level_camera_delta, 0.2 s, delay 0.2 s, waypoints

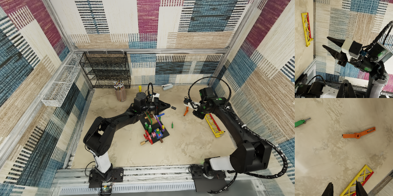R 319 704 443, -5 92 38, 54 -30 79, 32. L 125 631 443, 99 6 10, 5 -99 15, 5. Camera 889, 0 78 63, 100 0 0

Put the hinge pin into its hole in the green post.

R499500500500501500501 L485469475500508490495
